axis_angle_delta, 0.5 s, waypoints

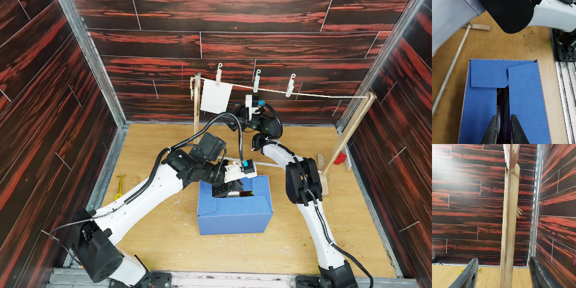R 519 41 312, 0 91 40, 100 -3 6, 59. L 242 -11 254, 7 -71 -70, -100 -5 -4, 15. Camera -101 53 893, 63 2 -78, 3 -100 0

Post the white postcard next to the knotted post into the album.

right position: 0.1 2.7 0.3; rotation: -0.44 0.80 0.41 3.1; gripper: 6.0
left position: -0.1 0.0 0.3; rotation: -0.71 0.17 -0.69 0.7; gripper: 1.7
